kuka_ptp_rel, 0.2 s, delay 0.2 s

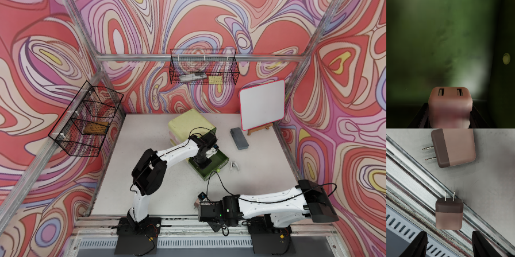R joints 88 83 52 -52 7 46, 21 -45 64, 10 13 -99, 67 -74 -3, 49. L joints -46 115 90 -55 2 6, 286 -2 69, 10 -14 -98, -79 -62 0, 41. Camera -129 53 883, 64 0 -77, -1 -100 0

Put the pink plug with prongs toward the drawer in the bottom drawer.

R: PTP_REL {A1 0.57, A2 0.19, A3 -0.12, A4 0.21, A5 -0.05, A6 0.59}
R: GRIP(49.7)
L: PTP_REL {A1 0.00, A2 0.21, A3 -1.09, A4 1.26, A5 0.00, A6 0.00}
L: GRIP(28.3)
